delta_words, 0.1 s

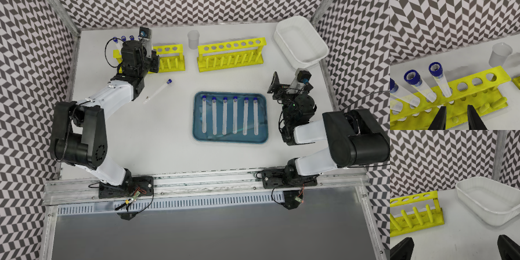R 348 696 427, 8 10 99, 99 7 -8, 92. L -166 682 525, 14 46 87, 98 7 -19, 25. Camera 836, 0 95 30, 100 0 0

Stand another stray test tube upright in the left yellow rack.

R right 0 L right 14 down 30 near 40 tipnear 19 cw 11 tipleft 10 close 1
